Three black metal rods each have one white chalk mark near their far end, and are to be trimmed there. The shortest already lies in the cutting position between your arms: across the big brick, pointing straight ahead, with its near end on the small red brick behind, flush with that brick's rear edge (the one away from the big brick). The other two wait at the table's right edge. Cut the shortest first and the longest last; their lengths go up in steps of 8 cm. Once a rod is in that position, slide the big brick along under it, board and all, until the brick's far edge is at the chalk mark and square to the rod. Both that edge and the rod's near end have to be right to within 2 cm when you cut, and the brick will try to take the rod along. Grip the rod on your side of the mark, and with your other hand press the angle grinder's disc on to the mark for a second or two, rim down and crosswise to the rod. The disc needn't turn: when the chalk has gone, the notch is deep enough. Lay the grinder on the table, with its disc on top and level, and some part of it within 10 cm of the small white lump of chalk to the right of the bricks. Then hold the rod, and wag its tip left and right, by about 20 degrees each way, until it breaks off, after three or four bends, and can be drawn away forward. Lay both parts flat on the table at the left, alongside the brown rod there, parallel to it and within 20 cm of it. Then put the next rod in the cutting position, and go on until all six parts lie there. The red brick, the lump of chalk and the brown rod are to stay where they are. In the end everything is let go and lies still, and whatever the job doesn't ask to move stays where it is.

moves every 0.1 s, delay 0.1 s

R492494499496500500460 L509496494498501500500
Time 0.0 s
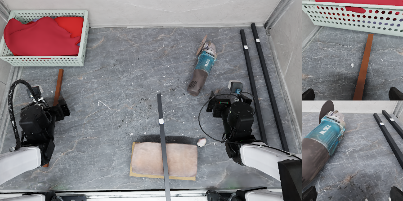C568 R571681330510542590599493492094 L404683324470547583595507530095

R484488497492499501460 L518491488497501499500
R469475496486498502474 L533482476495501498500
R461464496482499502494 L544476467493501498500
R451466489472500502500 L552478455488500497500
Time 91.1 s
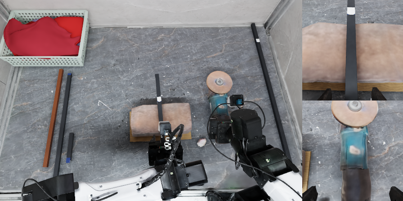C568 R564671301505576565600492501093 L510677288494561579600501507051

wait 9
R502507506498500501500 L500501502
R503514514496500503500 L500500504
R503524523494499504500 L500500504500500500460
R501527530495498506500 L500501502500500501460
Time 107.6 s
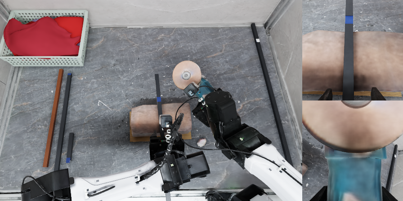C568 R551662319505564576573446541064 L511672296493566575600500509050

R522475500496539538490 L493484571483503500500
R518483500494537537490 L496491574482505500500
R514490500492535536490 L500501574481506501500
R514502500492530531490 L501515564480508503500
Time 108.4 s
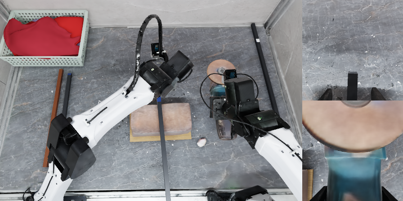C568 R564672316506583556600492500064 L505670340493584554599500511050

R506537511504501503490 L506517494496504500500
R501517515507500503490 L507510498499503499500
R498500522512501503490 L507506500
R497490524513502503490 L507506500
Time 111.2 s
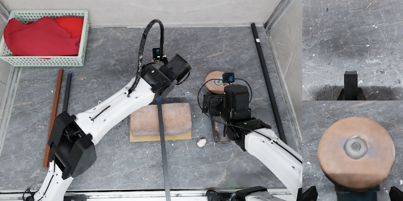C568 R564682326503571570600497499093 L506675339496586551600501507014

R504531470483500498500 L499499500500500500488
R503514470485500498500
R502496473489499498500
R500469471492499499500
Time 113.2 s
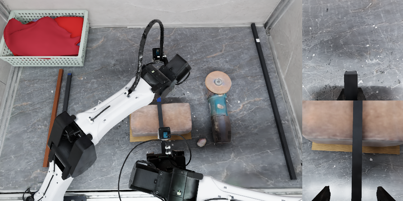C568 R511676273494584554600501509060 L506675339496586551600501507014

R504506502503501498500
R505499501503500497500
R508498500502500495500
R510499500502500494500
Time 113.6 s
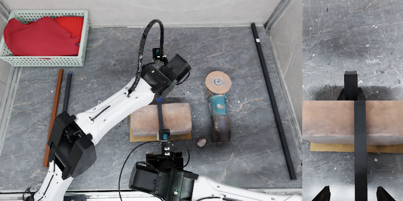C568 R509677274491583555600505508060 L506675339496586551600501507014

R511500500501500494500
R511500499501500494500
R509500499500500494500
R507500499500500496500
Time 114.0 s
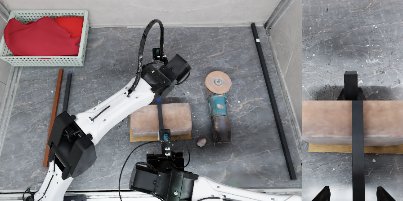C568 R511677274494583556600502508060 L506675339496586551600501507014

R504500499
hold
hold
R498499500
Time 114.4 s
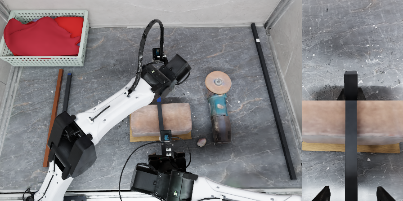C568 R512678273497583556600499508060 L506675339496586551600501507014

R498499501
R498499501
R498499500
R498499500
R498499500
R498499500
R498499500
R498499500
R498499500
R498499500
R498499500
hold
R499499500500499500460
R499499500500499500460
R499499500500499500460
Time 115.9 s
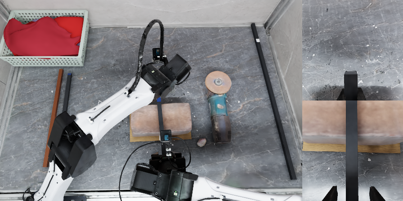C568 R512677274496583556600499508021 L506675339496586551600501507014

R500499500500499500478
R501500500500500499487
R501500500500500499487
R501500500500500499487
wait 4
L493500499500490500490
L487500498500480500490
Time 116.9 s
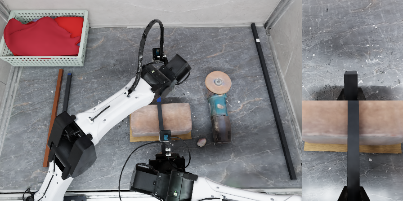C568 R512677274496583556600500508014 L506675339495586551600501508014

R501501500 L482499497500470500490
R502503502 L481500497501464499490
R503504501 L485502497501467498490
R502505500 L486504496502471498490
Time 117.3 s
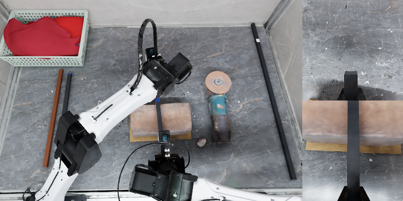C568 R511677273495582557600499509014 L501674337482586547595503531014

R502505500 L495504499502486498490
R502505500 L504504502503499498490
R502505500 L515504505502516498490
R502503501 L524501508503530497490
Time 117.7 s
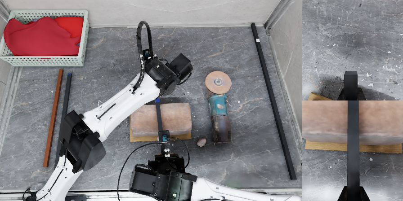C568 R511677273495583556600499510014 L500675337479586546593503536014

R503502501 L532499508502541498490
R504502501 L536499507501548499490
R504502501 L536500503501548500490
R504502501 L535499500501547500490
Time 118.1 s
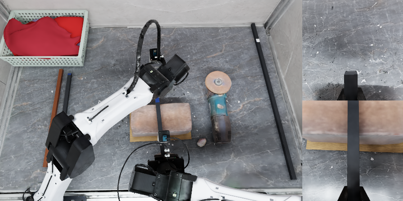C568 R511677273495583556600500509014 L506675338499586551600501500014

R504502501 L528500499501537500490
R504502501 L521500499501527500490
R504502501 L511500501501511500490
R504502501 L504500503500498499490
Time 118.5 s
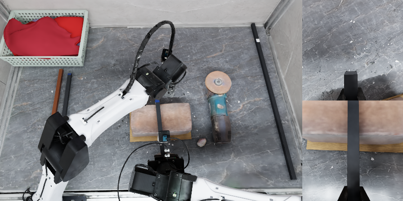C568 R510677273495583556600501509014 L511675337512586549597501475014

R504502501 L493500504500482499490
R504502501 L484500505501468499490
R505502501 L478500504501457499490
R506502501 L475499502502451498490
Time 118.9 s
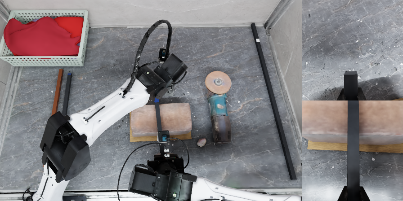C568 R510677273494583556600501509014 L507675338501587550600503493014

R505502501 L475499499502451498490
R505502501 L476499496503452497490
R505502501 L482499496504462497490
R505502501 L488500497504471497490
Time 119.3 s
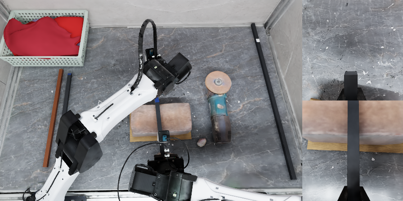C568 R510677273494583556600501509014 L500675337481587545594504533014

R504502500 L498500500504489498490
R504502500 L506500504504501498490
R504501500 L516500506504517498490
R504501500 L525500509503531498490
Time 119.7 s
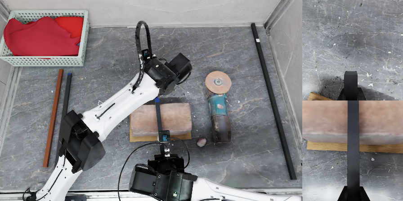C568 R510677273494583556600501509014 L499675337480587546593502537014

R504502500 L532500508503542499490
R504501501 L537500506502548500490
R504501501 L537500503502548500490
R504501500 L536501500501548501490
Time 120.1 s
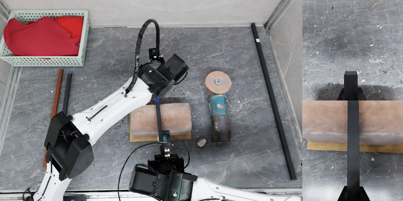C568 R510677273494583556600501509014 L506675338500586551600500501014

R504502500 L529501499501538501490
R504502501 L522501499501528501490
R504501501 L511501501501509500490
R504502500 L503501503501496499490
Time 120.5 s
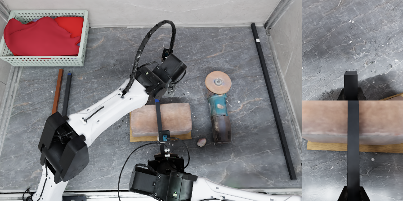C568 R510677273494583556600501509014 L511675337512587549596502473014

R504501500 L494500504501483498490
R504502500 L488500506501474499490
R504502500 L485500507501470499490
R504501500 L484499508501469500490
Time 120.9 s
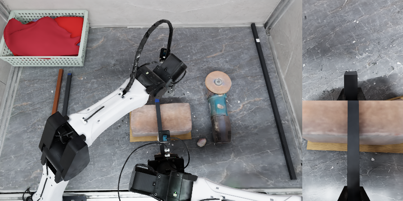C568 R510677273494583556600501509014 L509675338505587549599501487014

R504501500 L489496513502477500490
R504502500 L493494519503484500490
R504501501 L496491525504489499490
R503501501 L499488530506492498490
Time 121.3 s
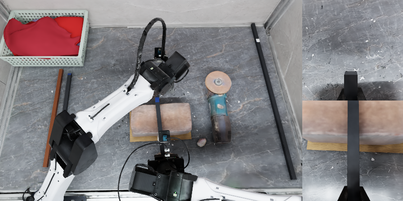C568 R510677273494583556600501509014 L506676338496589545600505500014

R504502500 L500485534507492496490
R503502500 L499483538508493495490
R502502499 L499486532508494495490
R502501499 L499497520505495498490
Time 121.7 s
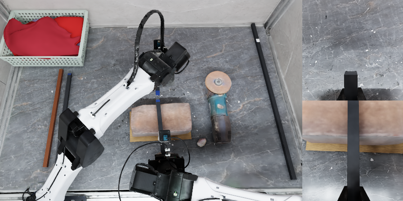C568 R511677273495583556600501509014 L505669346497587549600501505014

R502501499 L501508510503497500490
R502502499 L504508510503497500490
R502501500 L505507511504498499490
L505507511504498499490
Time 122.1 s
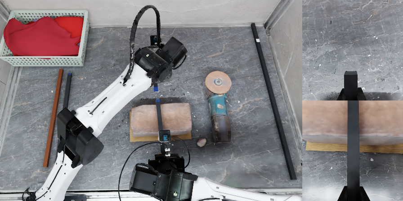C568 R511677273495583556600501509014 L504670346496588548600502505014

L505505510504498499490
L505502509504498499490
L504499506503498498490
L503495504502499498490
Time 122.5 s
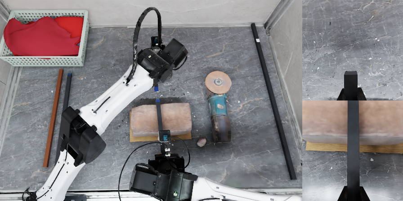C568 R511677273495583556600501509014 L505673348494587549600503507014

L502494502
L501495501
hold
hold
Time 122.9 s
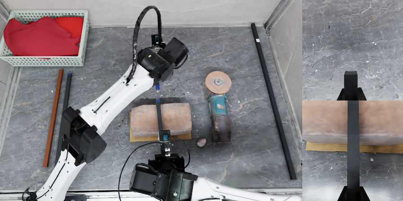C568 R511677273495583556600501509014 L505671349495586551600501508014

hold
R501498500500500499531 L489500497
R501494500500500499531 L478500496
R500494499500500500525 L458497492
R493493498500499503500 L446481495502502497490
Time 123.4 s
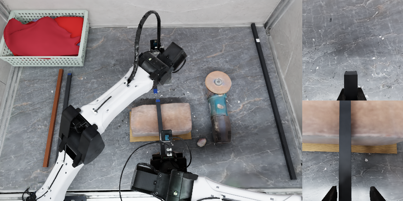C568 R514678274500582557600495507043 L500680345490588546599507507014

R490482498499499504500 L434468497505502494490
R488470498498499505500 L432466499506503492490
R498453505497499505500 L432478492505505492490
R510441512497499505500 L434491486503507494490
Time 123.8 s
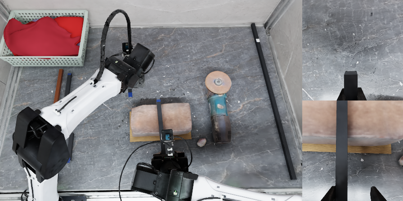C568 R515674275502582557600493507044 L473674342490588546599506511014

R533451524496499505500 L437503479502508495490
R549466530495497504500 L440507476502508495490
R558484533493495503500 L442511473503508495490
R557495533492492502500 L444512473504508495490
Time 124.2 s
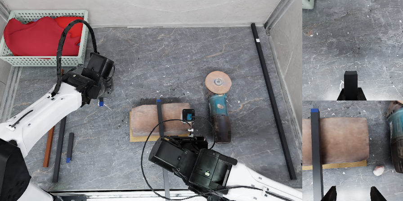C568 R534662287507583556600494496044 L449680331491590543599505510014

R550498535493488504500 L447516474504509495490
R543496541496486506500 L450518476505509495490
R540493546499484508500 L463521483505509495490
R537490551501483508500 L475523489505509496490
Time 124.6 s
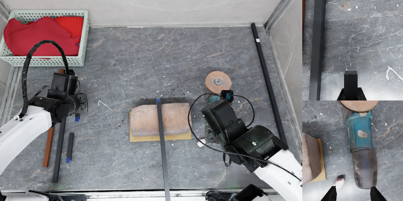C568 R561665297515588545599489490044 L427688320492591541599504511014

R537489556503482508500 L492518499506509496490
R538486562505482508500 L501513504506509496490
R540478569509482508500 L506510507506507496490
R544475573512483506500 L507511506505505497490
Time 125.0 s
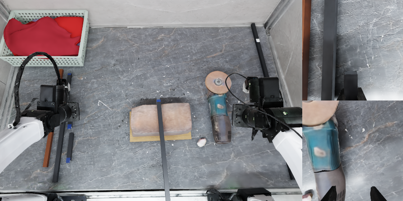C568 R583669308512593534599490492044 L424694319494589545600503506014

R547478574513484505500 L506511502502504497490
R550483572512486504500 L505507500501504497490
R551496568512487503500 L505503501501504497490
R551506564512488502500 L505502500501503497490
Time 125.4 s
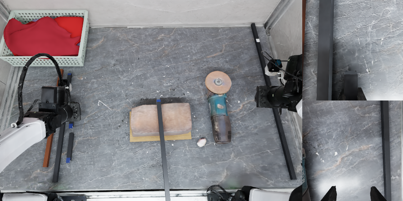C568 R604671323510594532599491494044 L424696319495589546600503505014

R545516556512489502500 L505503500501503497490
R541520553512490501500 L505503499501503497490
R531513549514490501500 L504503499500503498490
R525505547515491500500 L502502498
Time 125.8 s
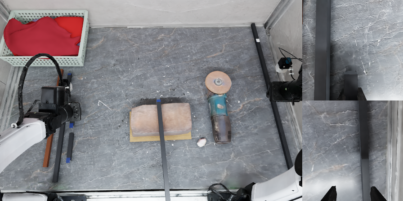C568 R620686330508596527600492497044 L425696320497588546600501503014

R513491542516492500500
R504481539516492500500
R498477536516493501500
R497477534515493502500
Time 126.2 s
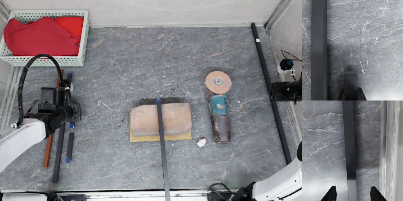C568 R624689332509595529600491499044 L425696320499589546600501502014

R496477533514494502500
R496478532514494502500
R496482527512495502500
R494490517508496503500
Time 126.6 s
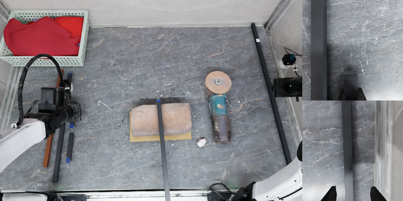C568 R625685338509592537600491501044 L425696319499589546600501502014

R493495509505497503500
R495497505503498502500
R497499503
R498499501
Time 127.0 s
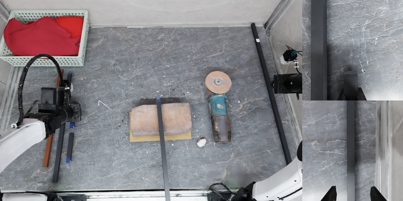C568 R624683340505591541600493503044 L425696319499589546600501502014

hold
hold
hold
hold
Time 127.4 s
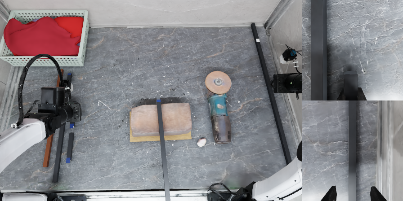C568 R623683340505591542600493503044 L425696319499589546600501502014

hold
R501510498 L500501500500500500519
R501521498 L500500500500500500519
R501529498 L500500500500500500516
R500535496
R500532496 L500488500
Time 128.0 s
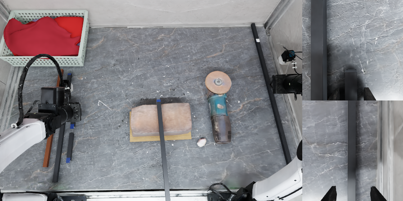C568 R624688341505590542600493503044 L425696319499589546600501502031

R500525497 L500476500500499499500
R501520498 L504453497499499499534
R501519497 L508431497499499500534
R499517495 L525429480498498500518
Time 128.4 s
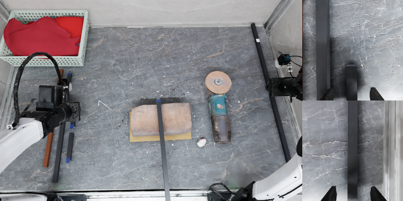C568 R624692341506590543600492503044 L425687320499589546600500503064

R499515494 L541440459495498500500
R499512494497501501500 L554466436491498500500
R499511494 L554481428489495501500
R499512494497501501500 L552486430491492502500
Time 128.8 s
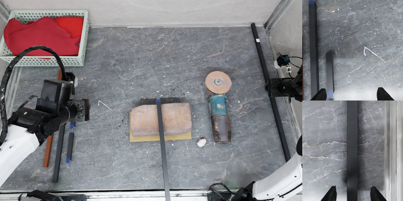C568 R624693341506590543600492503044 L444671307503589545600498497065

R499511494497501501500 L550485433493490502500
R499510494 L548481438496488502500
R499507495 L547479440497487502500
R500504497 L546481441497486503500
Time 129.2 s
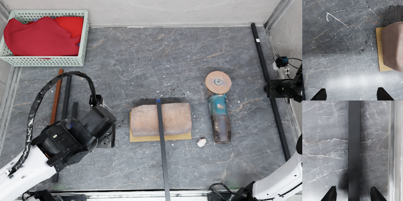C568 R623696340505591541600493503044 L467666286505592539600497495065

R501501499 L546485442497486504500
L547489446497486505500
L550491450498487505500
L555498460499488505500
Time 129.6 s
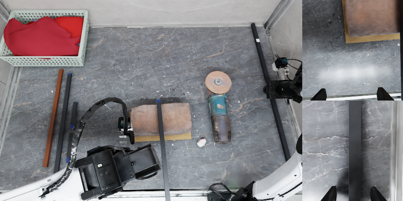C568 R624696340505591541600493503044 L490663268503594534600497499065

L559504467499489505500
L549521477500490505500
L538535483500492505500
L515540489500494505500
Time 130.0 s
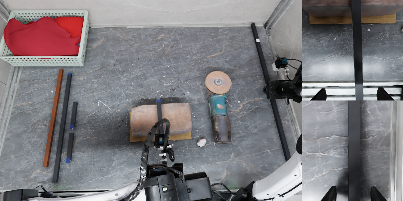C568 R624696340505591541600493503044 L511669259500595532600498505065

L506537494501496503500
L500521497
L497511497
L497505497
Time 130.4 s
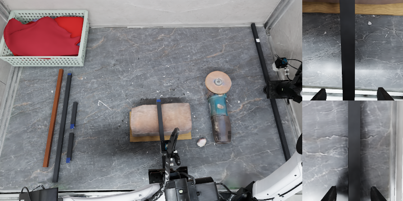C568 R624696340505591541600493503044 L514678259499595532600498509065

L495503497501500503500
L493504497501500504500
L491504497501500505500
L491503497501500505500
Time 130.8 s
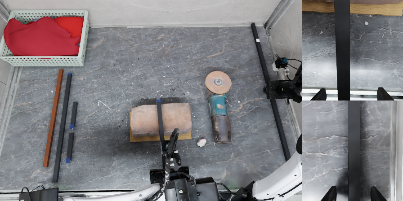C568 R624696340505591541600493503044 L514678258500595532600497509065

L492503498501500505500
L493502500501500504500
L495500502
L497499502
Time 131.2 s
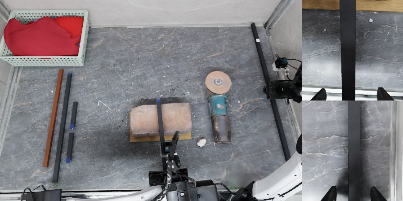C568 R624696340505591541600493503044 L513679257497595532600500509065

L498499501
hold
hold
hold
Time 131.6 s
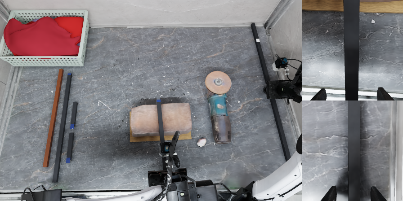C568 R624696340505591541600493503044 L512679258496594533600501509065

hold
R500501500500500500460 L501499500500500499460
R500502500500500500460 L501499501500500499460
R500502500500500500476 L501499501500500499460
R500502500500500500487 L501498500500500499474
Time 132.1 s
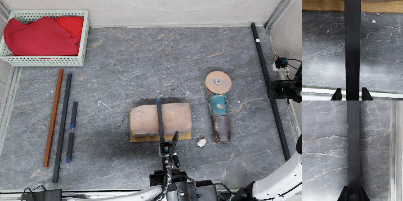C568 R624696340505591541600493503014 L512679258496594533600501509016

R500502500500500500486 L501498500500500499485
R500502500500500500486 L500498500500500500487
R502483505503500499490 L500498500500500500487
R504464511506499497490 L500498500500500500487
R505438512508499497490 L501484502500500499490
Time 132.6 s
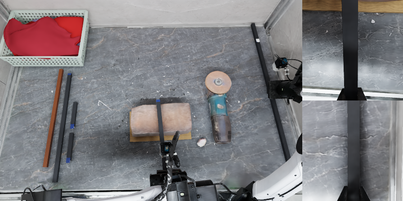C568 R624696340505591541600493503014 L512679258496594533600501509014

R506413513509499496490 L502469504501500498490
R496392514510500496490 L492456519501501497490
R487377515511500495490 L485447534502501495490
R459392517511507499490 L468457556501502496490
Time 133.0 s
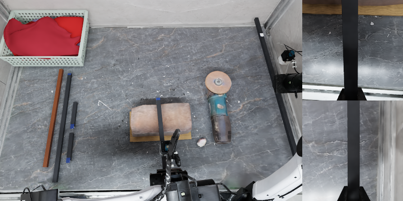C568 R624678342506591541600493502014 L511673261496594533600501509014

R435416517510513503490 L458467570501503497490
R416447511507518508490 L454481574500505498490
R412464507505521510490 L457491572500508498490
R419469499507519507490 L464494571500511496490
